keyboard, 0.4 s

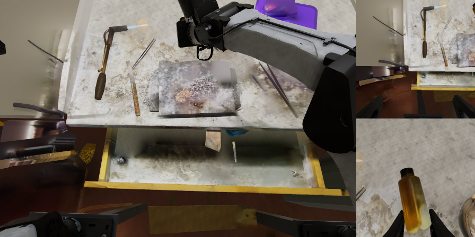R 29 456 458, -14 72 68, 99 5 16, 34. L -295 199 182, 1 89 46, 100 -1 -1, 95. Camera 514, -2 93 36, 100 2 0

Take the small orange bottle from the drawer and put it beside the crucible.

R> a2 f22 w3 x4
